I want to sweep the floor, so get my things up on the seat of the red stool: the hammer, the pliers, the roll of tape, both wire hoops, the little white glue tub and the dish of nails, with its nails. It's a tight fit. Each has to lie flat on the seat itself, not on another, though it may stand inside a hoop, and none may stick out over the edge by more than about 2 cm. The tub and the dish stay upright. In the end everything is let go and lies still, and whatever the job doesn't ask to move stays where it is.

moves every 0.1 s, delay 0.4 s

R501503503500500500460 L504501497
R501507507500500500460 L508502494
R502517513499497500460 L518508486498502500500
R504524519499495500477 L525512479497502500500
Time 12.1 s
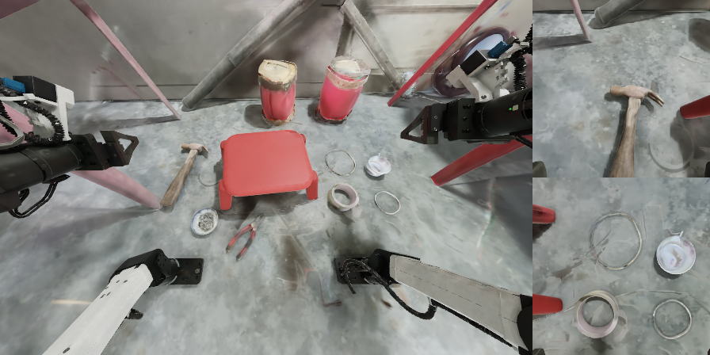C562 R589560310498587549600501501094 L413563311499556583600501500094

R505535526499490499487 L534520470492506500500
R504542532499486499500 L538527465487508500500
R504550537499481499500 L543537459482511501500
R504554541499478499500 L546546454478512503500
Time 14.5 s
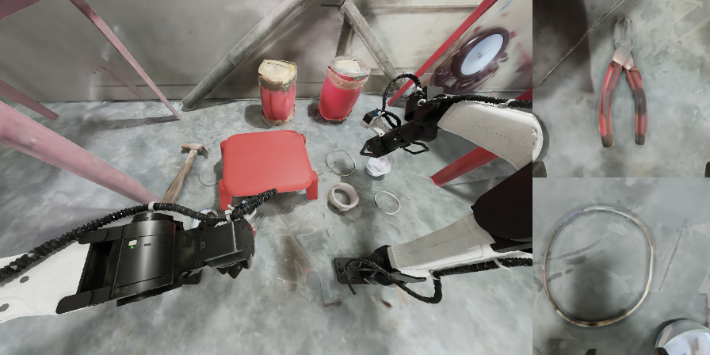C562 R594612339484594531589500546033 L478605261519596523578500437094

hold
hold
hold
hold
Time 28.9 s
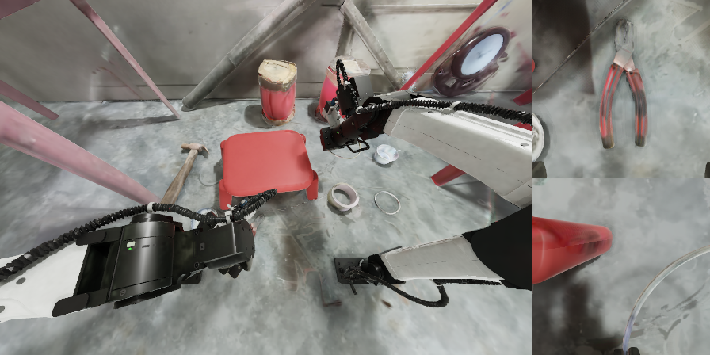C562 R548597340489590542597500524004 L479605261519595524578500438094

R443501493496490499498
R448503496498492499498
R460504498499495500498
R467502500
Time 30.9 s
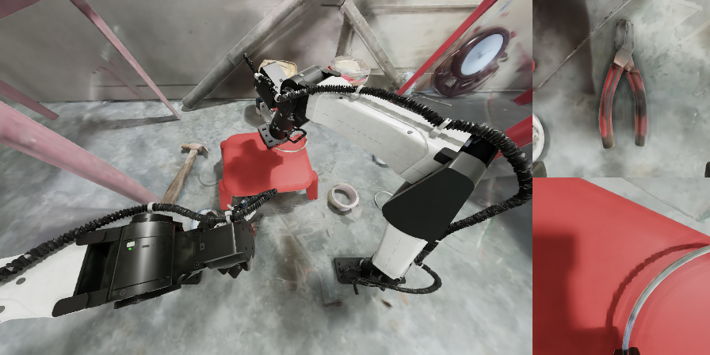C562 R504596336480593532586501550004 L479605261519595524578500438094

R498504503 L498536500
R497506504 L498546501
R497509504 L503548503
R497511504 L507546504501500497500
R497511504 L510533504501500496500
R497513503 L510530504501500497500
R497514503 L510527505501500497500
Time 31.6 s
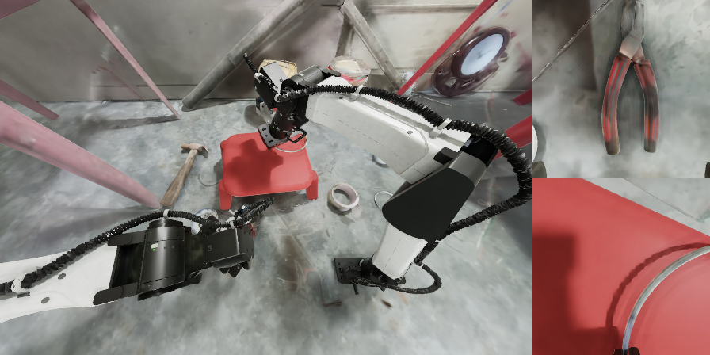C562 R504596336480593532586501550004 L476617261515596523578503438094

R497515502 L506529504
R497513503 L503527504
R498512503 L503519503
R498511503 L503517503
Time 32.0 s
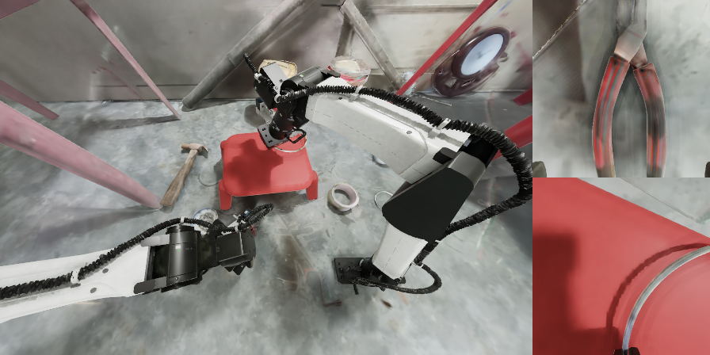C562 R504597337480593532586501550004 L478625261518596524578501438094

R498510503 L501517503
R498510503 L498519502
R498509503 L497520502
R498510503 L498519502
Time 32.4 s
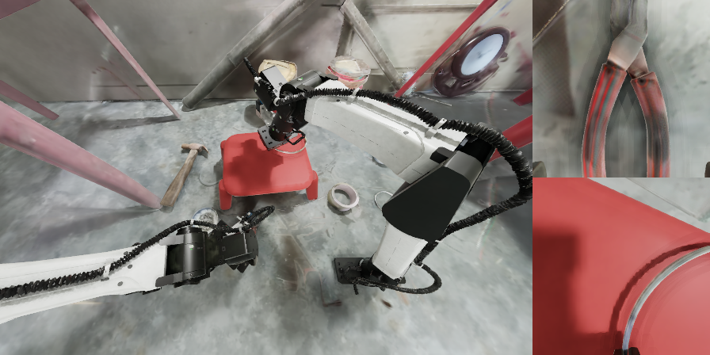C562 R504599337480593532586501550004 L479630262519595524578500438094

R498510502 L498519502
R498509502 L497516502
R498509502 L497513501
R498507503 L497510501
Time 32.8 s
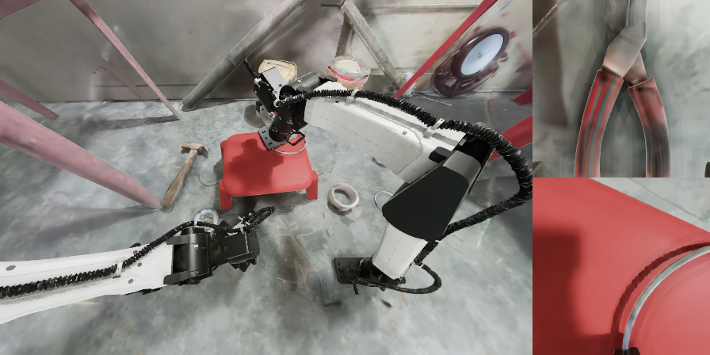C562 R504599337480593532586501550004 L479633262519595524579500438094

R498507503 L496510500
R498506502 L495510500
R498504502 L494510500
R499502501 L495508500
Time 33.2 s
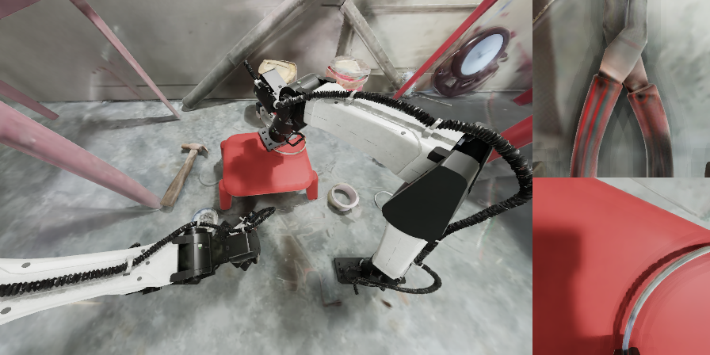C562 R504600337480593532586501550004 L480634262520595525579500438094

L497505500
hold
hold
R500502499
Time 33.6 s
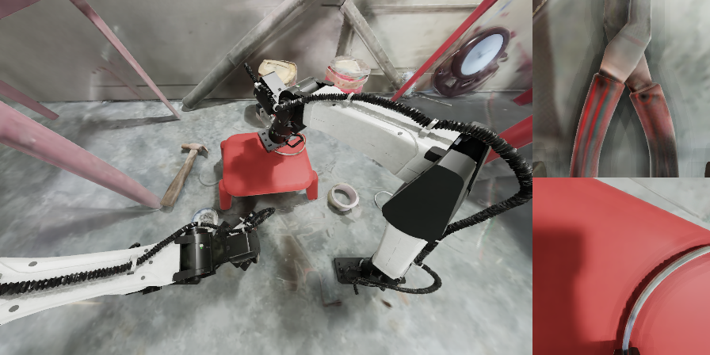C562 R504601337480592533586501550004 L479637262518595524578501438094

hold
hold
hold
R501501500499500499514 L499500500499500500460
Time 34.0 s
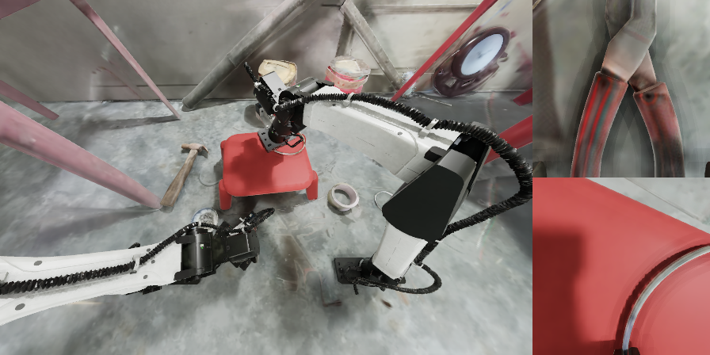C562 R504601337480592533586501550004 L479637263518595524578501438094

R501501500499500499514 L500500500499500500460
R501495500499500499510 L500499500500500500460
R500487499 L499499501500500501460
R501477499 L499493501500500501460
R502469498 L499487500500500501460
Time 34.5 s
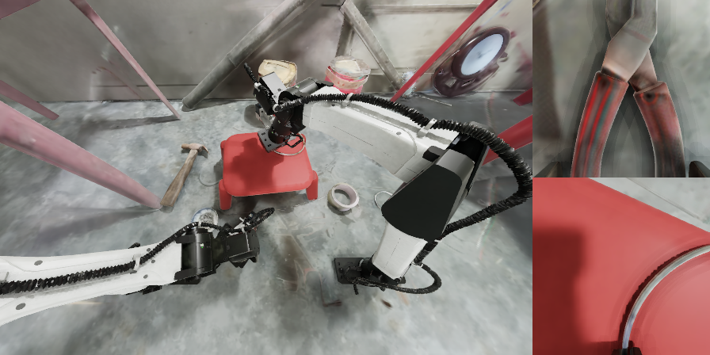C562 R504602337480593532586501550016 L479637262519595523578500438064

R507466495 L500476500
R511468492 L501466501
R525480483497501498500 L504449502
R537487478497501498500 L507436503502500496490
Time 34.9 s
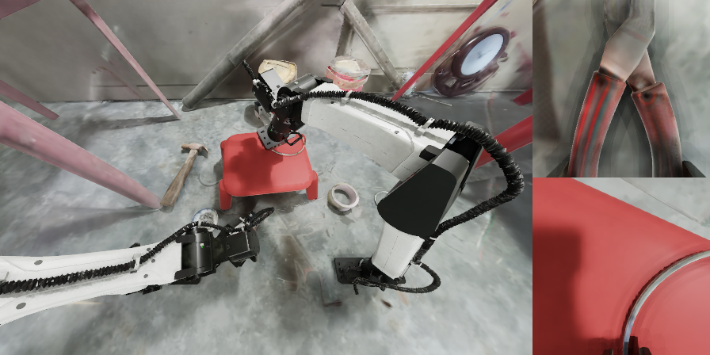C562 R503597339479592533586501550016 L479637262519595523578500437064

R555494470497503498517 L503425497502497496490
R563486468500504500517 L495421490501494498490
R568485467502505502509 L487419488500481499490
R568489469503506503500 L481418488500470500490
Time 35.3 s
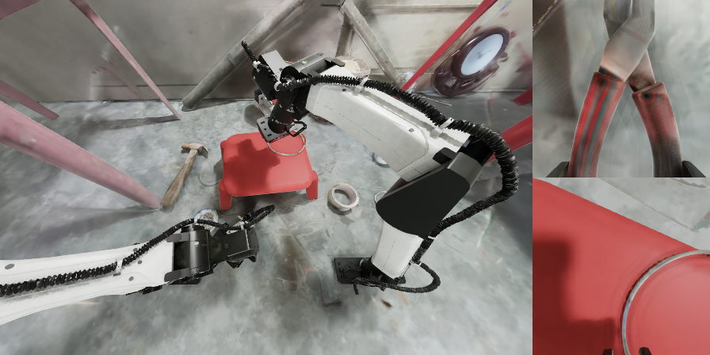C562 R507594336482593531587501549016 L479627262517596523578501438064

R569498468502506503500 L480425504500462500490
R568503467502506503500 L479433519501458500490
R567506467502505503500 L483453541502455502490
R565506466502505503500 L487466558502454502490
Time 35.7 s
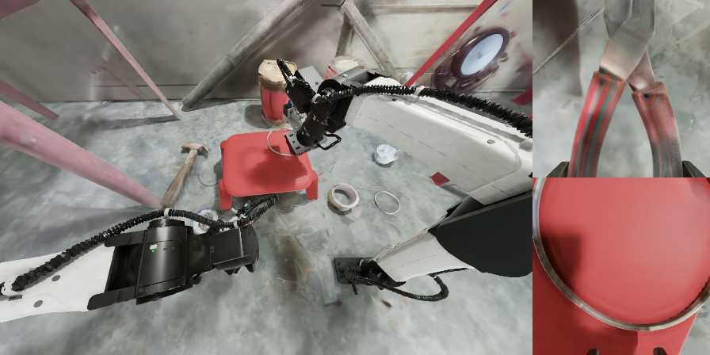C562 R531596325489596527591499541032 L481604259519596523584496446064

R565508467502504503500 L492480571503453501490
R564510466501503503500 L498487575504453498490
R563512466500502503500 L503494576506454497490
R562513466500501502500 L506497577507454496490
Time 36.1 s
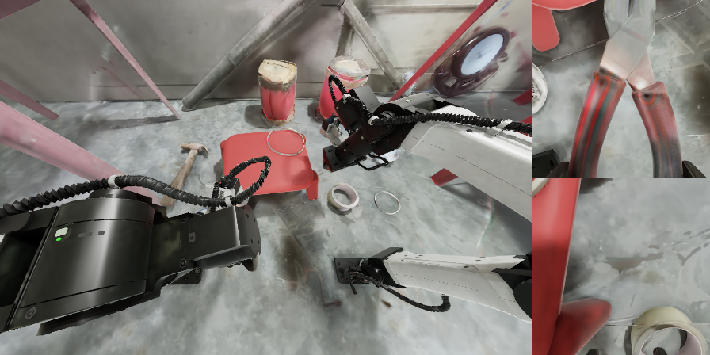C562 R558601314495597526596498528032 L479588268510596526599494485064

R560513466501500502500 L508499577509454496490
R558513467501499502500 L509499578510454496490
R551511472502496502500 L507498572511459496490
R545509477503494502500 L505498567511464497490
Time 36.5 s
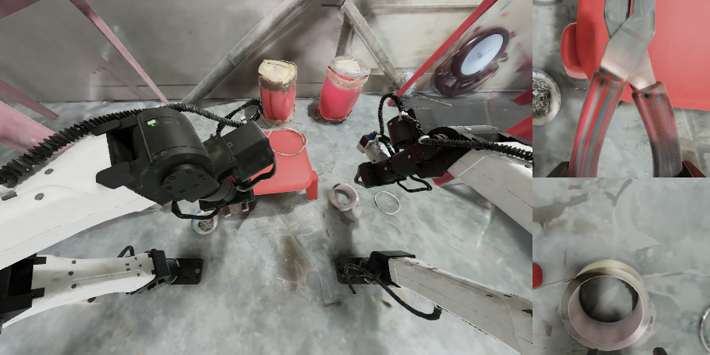C562 R583608302498597522599499514032 L479590292495596526595496532064

R536508482504491502500 L501496555509474498490
R530509485504490502500 L499494547508482500490
R514505493504490502500 L495491527506490502490
R501500500504490502500 L493489512504494503490
